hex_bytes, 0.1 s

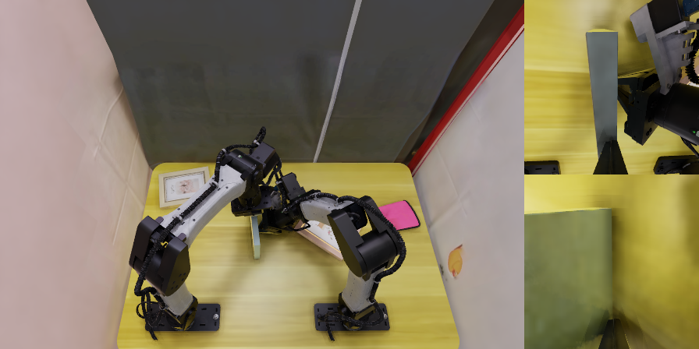R -7 955 361, -66 75 -8, 74 67 8, 0. L -22 824 361, 10 99 0, 99 -10 11, 0. Camera 966, 0 86 51, 100 0 0

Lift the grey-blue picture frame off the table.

7F9800801800800800FFF7FF7F87DD80E8027F8FFF
